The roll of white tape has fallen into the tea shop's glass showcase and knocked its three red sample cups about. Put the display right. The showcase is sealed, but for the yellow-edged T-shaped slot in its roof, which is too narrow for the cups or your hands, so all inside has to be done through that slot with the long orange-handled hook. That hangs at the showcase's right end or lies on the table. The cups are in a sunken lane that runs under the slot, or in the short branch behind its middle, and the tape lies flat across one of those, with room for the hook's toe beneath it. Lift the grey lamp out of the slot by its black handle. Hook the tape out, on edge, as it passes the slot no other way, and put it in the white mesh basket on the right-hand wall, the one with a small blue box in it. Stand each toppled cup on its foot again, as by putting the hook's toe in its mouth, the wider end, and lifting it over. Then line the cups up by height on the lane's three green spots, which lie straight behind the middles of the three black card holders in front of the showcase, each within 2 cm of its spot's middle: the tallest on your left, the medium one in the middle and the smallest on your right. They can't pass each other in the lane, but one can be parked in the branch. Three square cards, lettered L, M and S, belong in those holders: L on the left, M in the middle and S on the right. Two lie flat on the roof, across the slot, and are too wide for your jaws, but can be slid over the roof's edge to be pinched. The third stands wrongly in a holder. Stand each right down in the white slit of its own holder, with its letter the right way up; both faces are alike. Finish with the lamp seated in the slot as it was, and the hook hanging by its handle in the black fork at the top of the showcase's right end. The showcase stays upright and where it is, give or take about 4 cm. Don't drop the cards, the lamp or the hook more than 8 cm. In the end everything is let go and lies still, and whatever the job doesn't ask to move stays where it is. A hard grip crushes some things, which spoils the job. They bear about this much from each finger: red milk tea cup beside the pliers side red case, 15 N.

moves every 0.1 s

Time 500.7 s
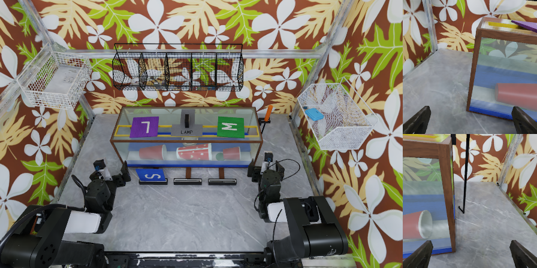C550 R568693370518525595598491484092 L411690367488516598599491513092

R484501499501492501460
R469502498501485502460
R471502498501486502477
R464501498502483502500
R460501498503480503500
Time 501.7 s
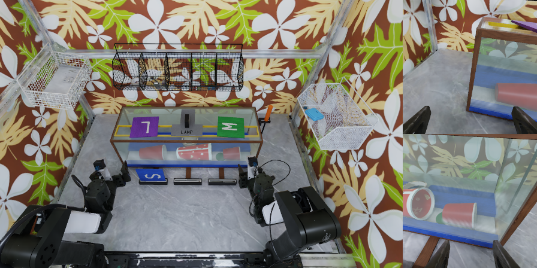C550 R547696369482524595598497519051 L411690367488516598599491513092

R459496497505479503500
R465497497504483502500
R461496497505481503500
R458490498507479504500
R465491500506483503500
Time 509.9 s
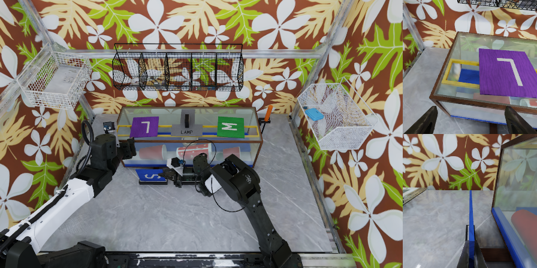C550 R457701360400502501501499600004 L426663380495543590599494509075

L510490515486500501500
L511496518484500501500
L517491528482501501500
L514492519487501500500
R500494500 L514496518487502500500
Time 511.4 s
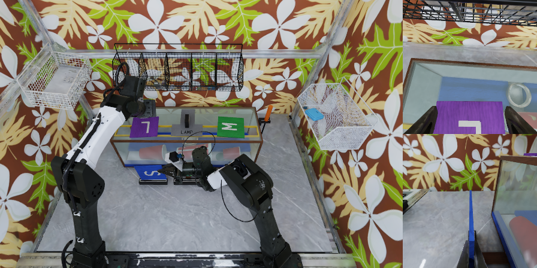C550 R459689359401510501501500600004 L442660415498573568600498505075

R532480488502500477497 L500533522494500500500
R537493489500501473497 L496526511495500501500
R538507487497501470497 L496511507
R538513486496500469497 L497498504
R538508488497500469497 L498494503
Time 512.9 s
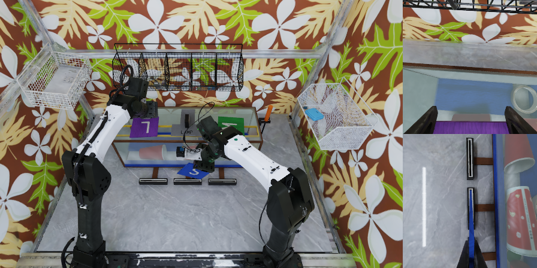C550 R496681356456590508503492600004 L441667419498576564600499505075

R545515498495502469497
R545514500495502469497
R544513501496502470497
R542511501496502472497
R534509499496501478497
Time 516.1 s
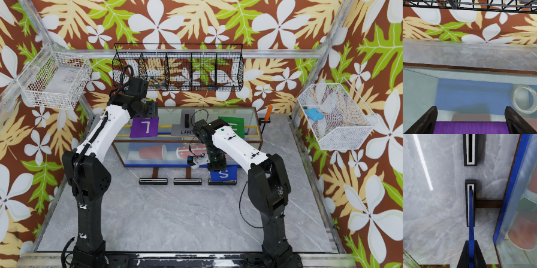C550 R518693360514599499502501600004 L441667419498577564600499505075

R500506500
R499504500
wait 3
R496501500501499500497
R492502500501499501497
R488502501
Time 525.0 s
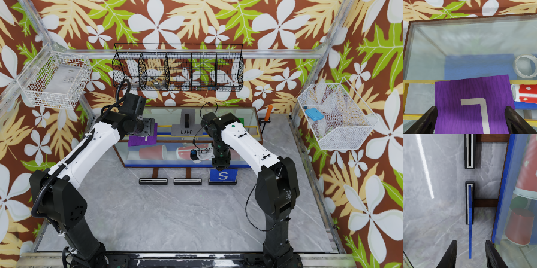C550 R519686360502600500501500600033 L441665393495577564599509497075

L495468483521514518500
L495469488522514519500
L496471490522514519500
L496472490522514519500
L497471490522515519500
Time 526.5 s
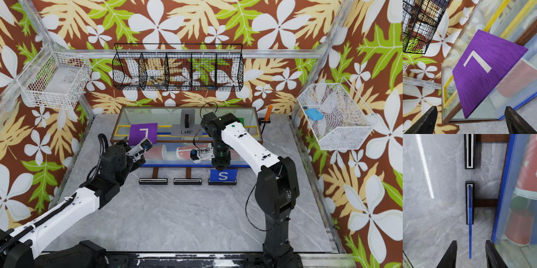C550 R519686360502600500501500600033 L435668374503535594554578470075

L502476494523517517500
L504478494523518517500
L504478494523518517500
L505478494524519517500
L506478493524519518500
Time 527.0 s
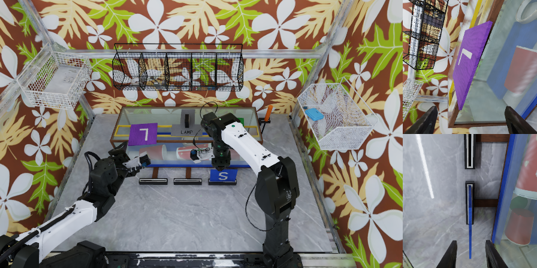C550 R519686360502600500501500600033 L433673372514523596530592474075

L507478494524519517500
L508479495523518515500
L509480496520516513500
L509482496518514512500
L509482495517513511500
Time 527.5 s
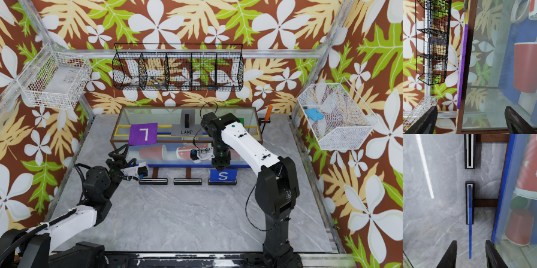C550 R519686360502600500501500600033 L433674371527512596510598485075

L507485496516512510500
L506487496515512510500
L506485496513509507500
L506482496511507504500
L507481496510505501500
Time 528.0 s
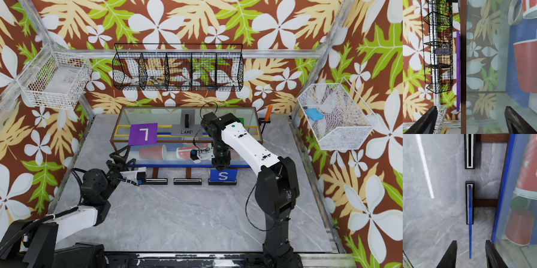C550 R519686360502600500501500600033 L433675370535507594500600492075

L504483497508504500500
L503486497506503500500
L503488498505502500500
L502489498505502500500
L501490498504501500500
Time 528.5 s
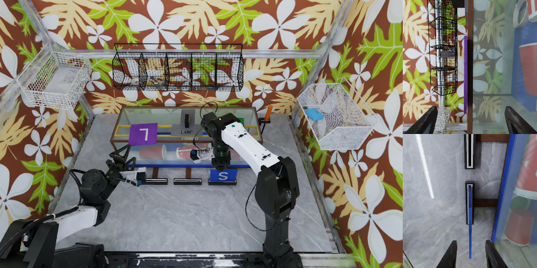C550 R519686360502600500501500600033 L434672370537503593499600497075

L501493499
L500496499
hold
hold
hold
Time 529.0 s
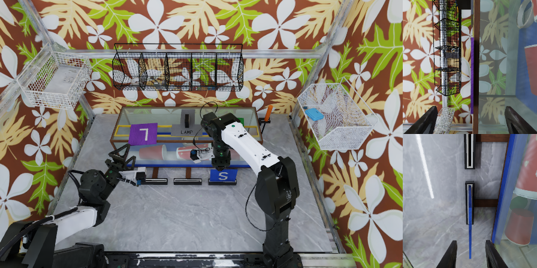C550 R519686360502600500501500600033 L435670370538501593499600499075

hold
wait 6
L502501508499499500475
L505501514499498500475
L505501515499497500487
L505497517
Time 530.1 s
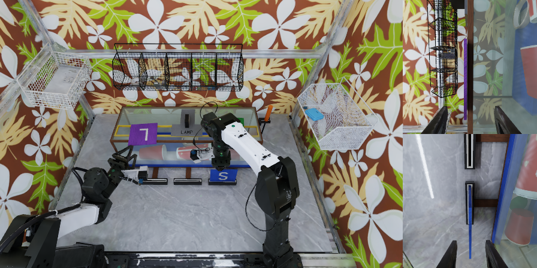C550 R519686360502600500501500600033 L436673372537504593499600496051

L503493517503498499500
L503492517503498499500
L503491513503499499500
L503488511504499499500
L503489512504500499500
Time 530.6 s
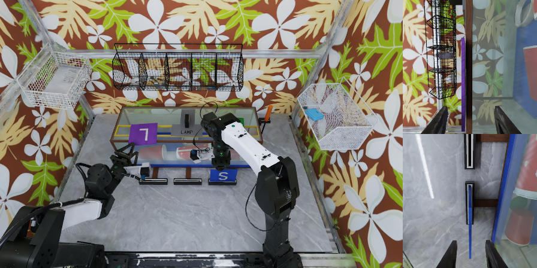C550 R519686360502600500501500600033 L436673375536504593499600496051

L504491514503500499500
L505492514503500499500
L505491511503500499500
L504491508503500499500
L502491506503499499500
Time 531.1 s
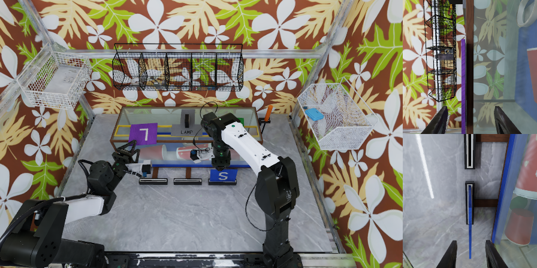C550 R519686360502600500501500600033 L437673378536504593499600496051

L502492506503499499500
L502492506503499499500
L502492506503500499500
L501493504
L500495502
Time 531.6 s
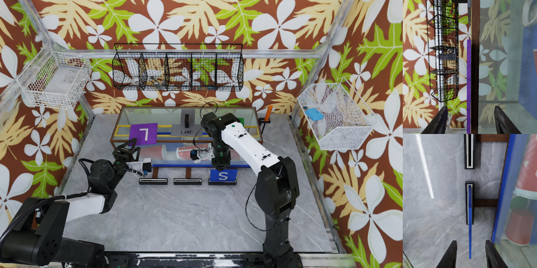C550 R519686360502600500501500600033 L438671379536502593499600498051

L500498501
hold
hold
hold
hold
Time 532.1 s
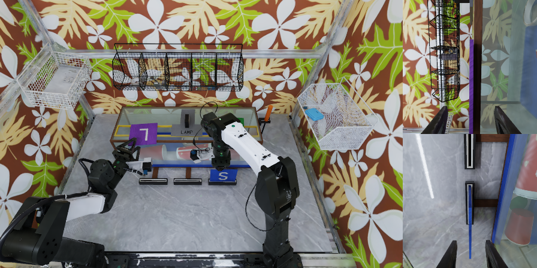C550 R519686360502600500501500600033 L438671379536501593499600499051

R502485498502507502540 L500500500500500500460
R504471496505514505540 L500501500500500500460
R504471495505514505522 L500501500500500500469
R505465493505517506500 L500501500500500500489
R507466494505520507500
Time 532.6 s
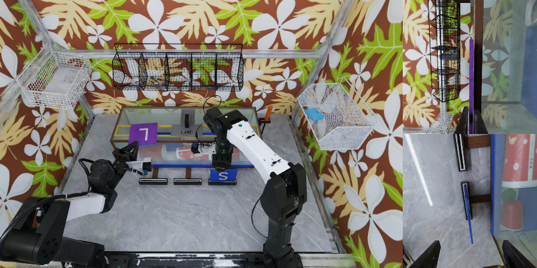C550 R519676360497600508514492599073 L438671380536501593499600499004

R508467497504524508500
R509466499505526509500
R508467504506526509500
R507470506506527509500
R507474510506527509500 L500499489
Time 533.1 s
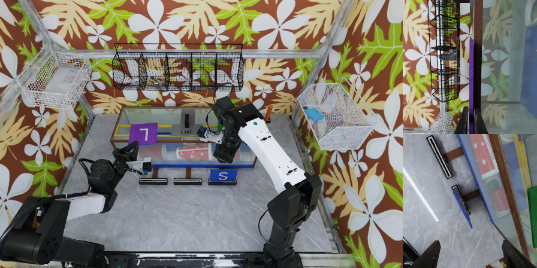C550 R522662362490597520544486589073 L438671380536501593499600499004

R507476513506527509500 L500497479
R508479517507527509500 L499497464
R509480520508526509500 L499497456
R507487517507520507500 L499501467
R506487521508520507500 L499506468496499500497
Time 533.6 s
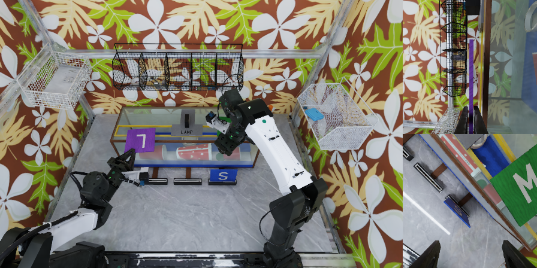C550 R525656366488595529568487572073 L438666367537497593500600503004

R506486526509521507500 L498511465495499501497
R506488524508518506500 L498513469494499501497
R507489530509520506500 L498513472492499501497
R507494534509522506500 L499518475488499501497
R507496542510525507500 L499524478480500501497
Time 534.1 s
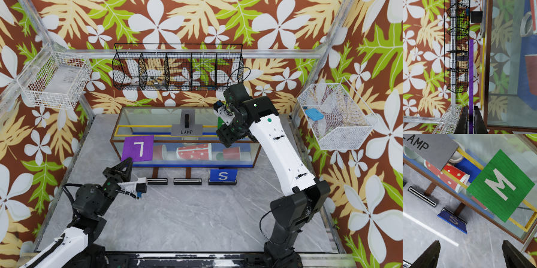C550 R527650373488590541583487554073 L438664355537497593501600503004

R507499549511527508500 L499528484474501500497
R508504555510528508500 L499534493468501500497
R508506558511528509500 L501533496466502500497
R508508560511528509500 L502530494468503499497
R508509560512527508500 L502528494469504499497
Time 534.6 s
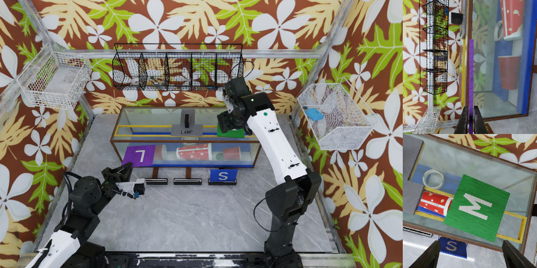C550 R530651388494585552597492524073 L438669353538524589502596473004

R506507549510521506500 L502524493476504499497
R507509548510520506500 L503521493478504498497
R508510550510521506500 L504518493478504497497
R508510549510519506500 L503511494481504497497
R508518550508517504500 L504508495480505497497
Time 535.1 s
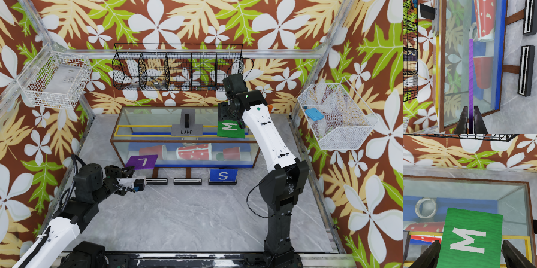C550 R532654403500580560600499502073 L438676353540547579503585448004

R508524548507515503500 L504512495477505496497
R507528546506511502500 L505514496474506496497
R506533542505508501500 L506515495472506495497
R505524531504505500500 L506515494472506495497
R504515523504504500500 L507514494472506495497
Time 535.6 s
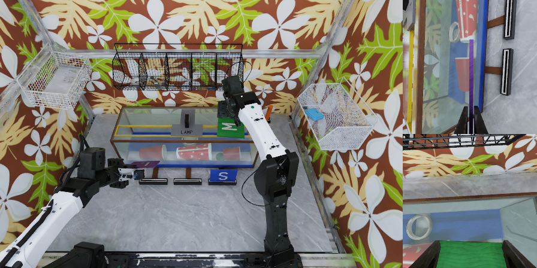C550 R533662414503578562600501493073 L439680356543567560503566425004

R503510516503503499500 L506514494471506495497
R503509513503503499500 L506513494471506494497
R503510512502503499500 L506513494470506494497
R503510512502503499500 L506512493470507494497
R503511509 L507512494470507494497
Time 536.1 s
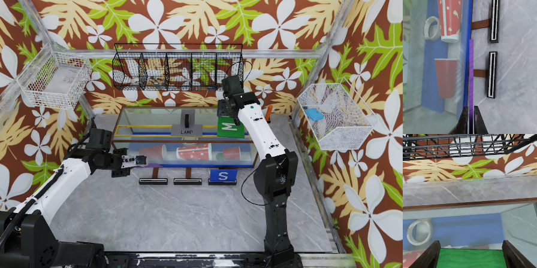C550 R534662416504576565600502492073 L439684361547581535503538407004

R503511506 L506511493470507494497
R502507503 L506507488478506494497
R501502501 L505507485479506494497
L505506484481505494497
L505505489482505495497
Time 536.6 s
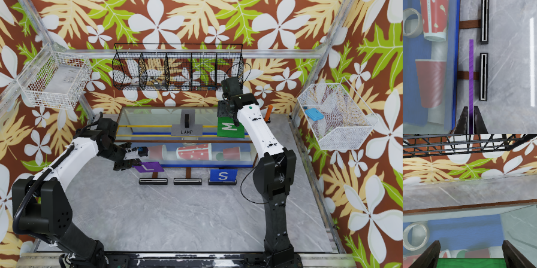C550 R534665418505576564600501490073 L440688364549586514501516401004

L505506487485504495497
L504506484487503495497
L504505483489503495497
L504506486490503496497
L504504488492502496497
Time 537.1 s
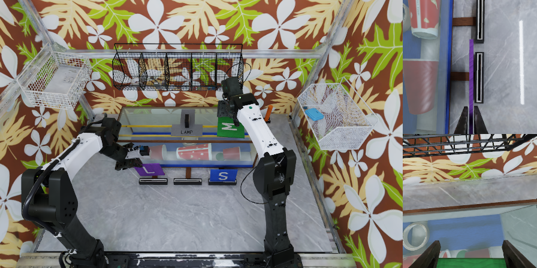C550 R534665418505576564600501490073 L440692364550587506500507400004

L504501488493502495497
L504498488494502495497
L504498488494502495497
L504498488494502496497
L504498488495502496497
L503498489495502496497
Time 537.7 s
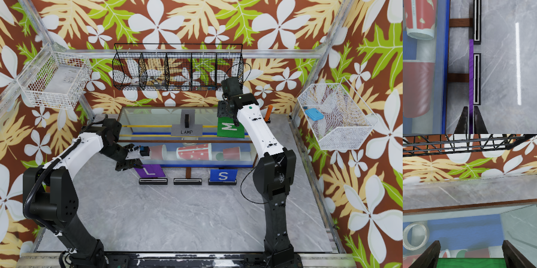C550 R534665418505576564600501490073 L441692362551586503499504400004

L502498492497502497497
L501499494498501498497
L501499497
hold
hold
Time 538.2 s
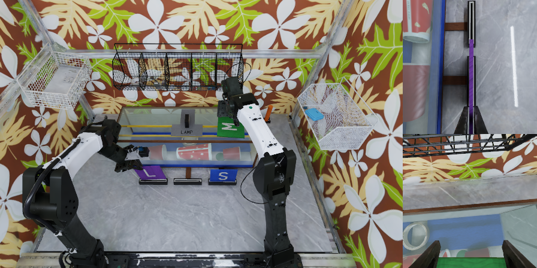C550 R534665418505576564600501490073 L441692361553585500498501400004

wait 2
L500502501
L500504500499500501497
L500506500
L500508500497500501497
L500509500497500501497
L500510500497500501497
L500506500
L499504500
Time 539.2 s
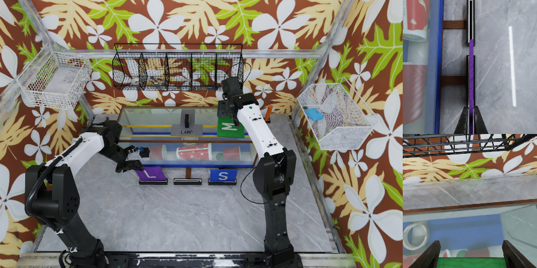C550 R534665418505576564600501490073 L441694361553585498498499400004

L500504500
L499503499
L499503499
L499503499
L500503499
L499503499
L499502499
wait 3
L495501499499500500497
L490502500500500498497
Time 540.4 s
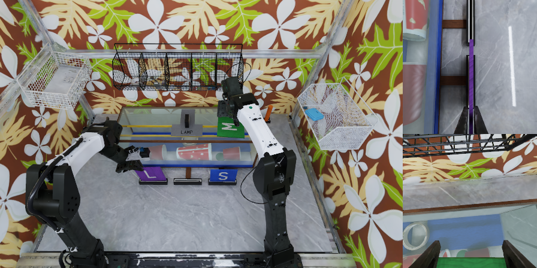C550 R534665418505576564600501490073 L441695361553585498498499400004

L487502500
L487501499500500499497
L494500498501501503497
L497501499501500506497
L500503499501500509497
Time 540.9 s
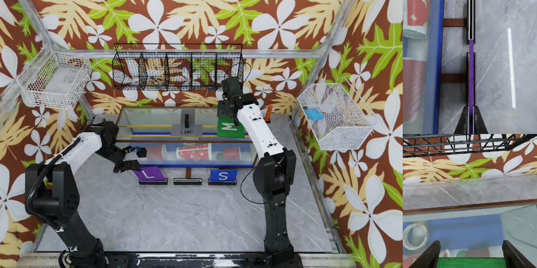C550 R534665418505576564600501491073 L439695361555584497498498400004

L501505499501500512497
L500504500501499511497
L500503500500498509497
L500502499500498508497
L501502499501499507497
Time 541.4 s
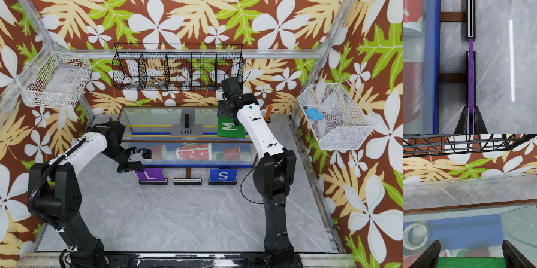C550 R534665418505576564600501491073 L441697361548588497498498400004

L502502499501499506497
L502501499501499504497
L501500499501499503497
hold
hold
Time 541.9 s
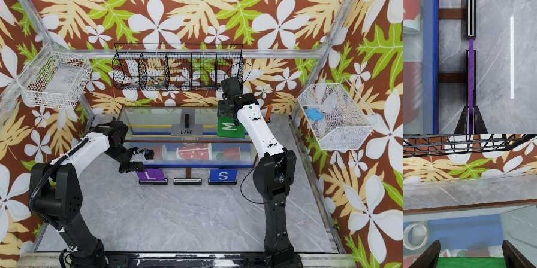C550 R534665418505576564600501491073 L442697361545589497498498400004

hold
hold
hold
hold
hold
hold
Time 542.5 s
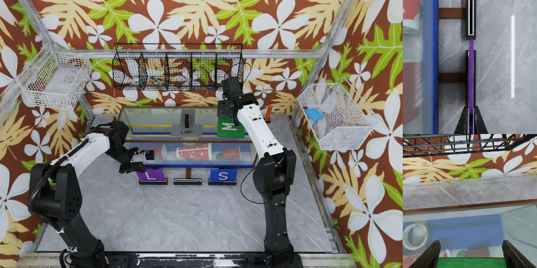C550 R534665418505576564600501491073 L442698361544590498498498400004

hold
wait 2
L499499500500500500531
L499499500500500500531
L500499500500500500522
hold
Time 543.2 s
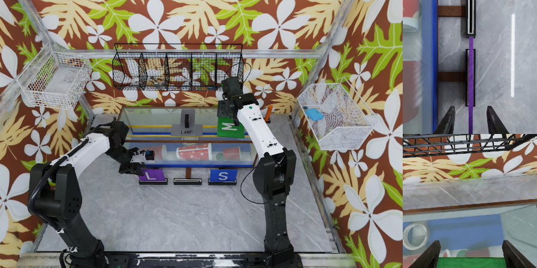C550 R534665418505576564600501491073 L442698361543590498499498400034

L501498501
L501498501
L501498501
L501498501
L496488501
L491478501
L488469502
L485465502
L489476499
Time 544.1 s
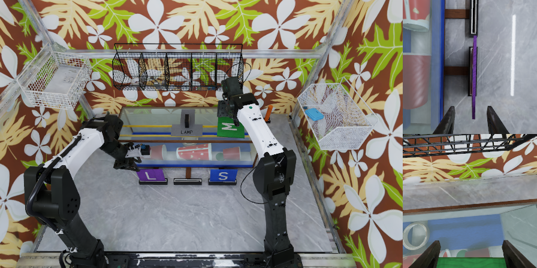C550 R534665418505576564600501491073 L438689362543590499500499400034

L495488496
L499497495
L500498498
hold
L500498501
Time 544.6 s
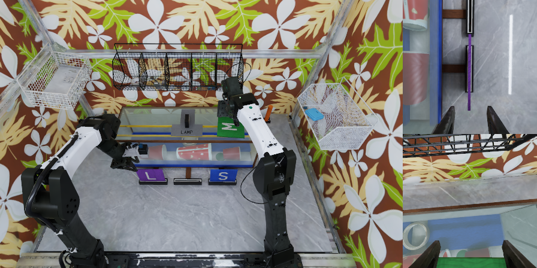C550 R534665418505576564600501491073 L437688360543590497499497400034

L500498502
L500499502
L500499502
hold
hold
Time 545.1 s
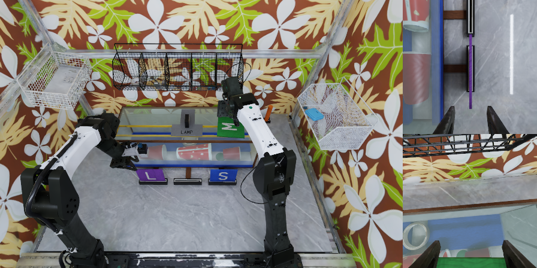C550 R534665418505576564600501491073 L437687361543590498498499400034

hold
hold
hold
R501503499
R502506499
R502508499499499500500
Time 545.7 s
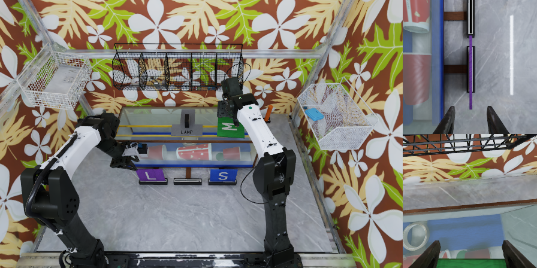C550 R534666418505577564600501491073 L437687361544590498498499400034

R503509498
R503505498
R503505498
R503503497
R503505495
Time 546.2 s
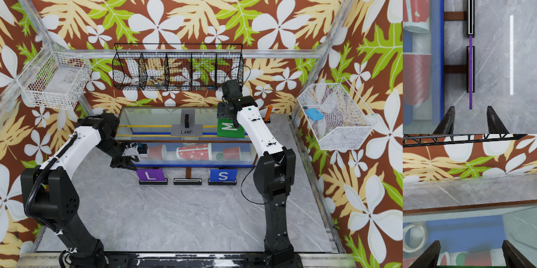C550 R534668418505576565600501491073 L437687361544590498498499400034

R503506494
R503508494
R503507489
R503507484
R502507479496500499500
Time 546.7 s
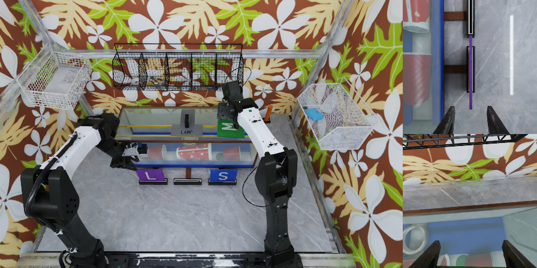C550 R534668418504574567600502491073 L437687361544590498498499400034

R501507474495500499500
R501508471495500499500
R502507470495501499500
R500507469495501499500
R499508470495501499500
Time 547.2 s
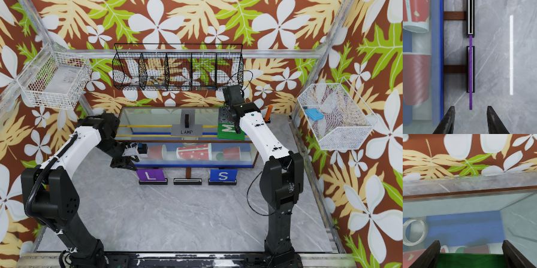C550 R535668412504574567600502491073 L437687361544590498498499400034

R499508469495501499500
R500509469495500499500
R500509469495500499500
R500510469495501498500
R500508474495501498500
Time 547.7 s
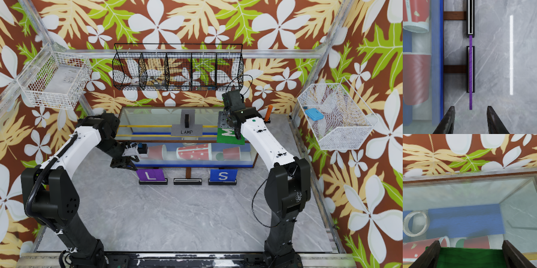C550 R534667405504574567600502492073 L437687361544590498498499400034

R501505479495501498500
R502503484495501499500
R503501485495501499500
R503489485495501499500
R503477486495501499500
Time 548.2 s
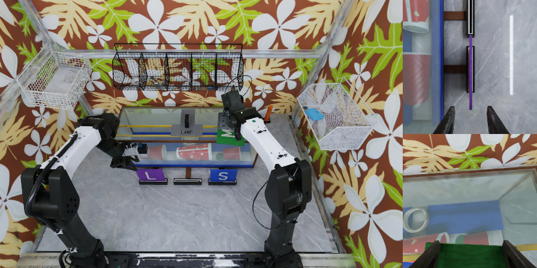C550 R534666403505575565600501491073 L437687361544590498498499400034

R501469481497501500500
R499469476
R501485467499503506500
R503486462504506513500
R505484462509509519500
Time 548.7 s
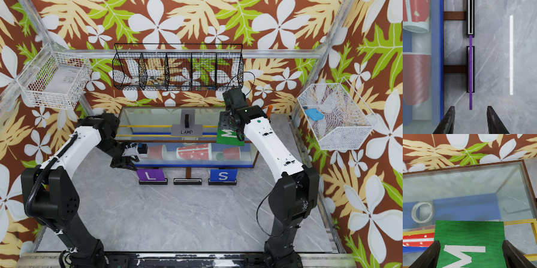C550 R534660394503577564599506488073 L437687361544590498498499400034

R503481469514510523500
R500482478516510525500
R499487482516510526500
R498489484516511526500
R498488484517511527500
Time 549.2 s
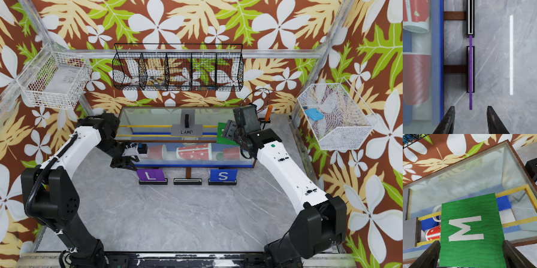C550 R536659383493567574592534479073 L437687361544590498498499400034

R500487485518511527500
R500487486518511527500
R500487487518511527500
R500488488518511527500
R501490489518511527500
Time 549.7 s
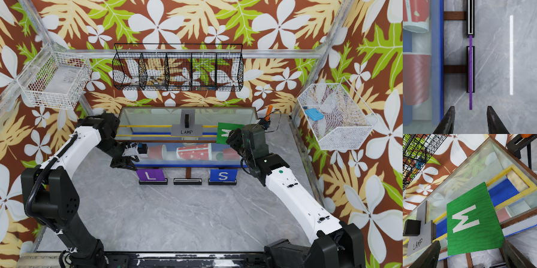C550 R538661376487551585574562474073 L437687361544590498498499400034

R501491489518510527500
R502491490518511527500
R504492490518512527500
R504492491518512527500
R506493491518513527500
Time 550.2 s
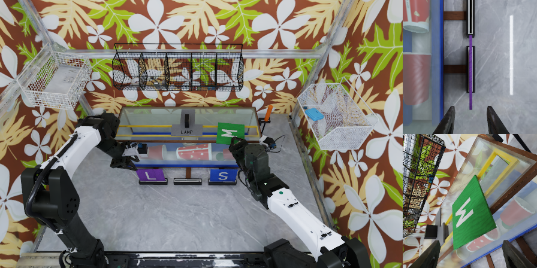C550 R538665371485534593549584477073 L437687361544590498498499400034

R507493492519513527500
R508493492519513527500
R509493493519513526500
R509492495518512524500
R508492496516511521500
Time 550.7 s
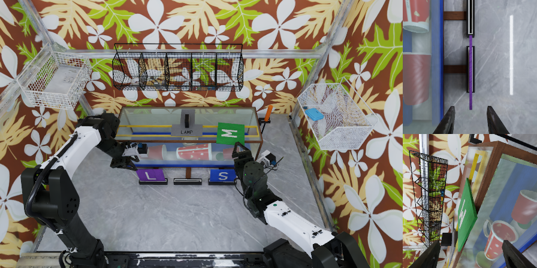C550 R539669368491516598523596486073 L437687361544590498498499400034

R508494496513510518500
R508494496512509516500
R509496495511508515500
R508500495510507514500
R507499494509506512500
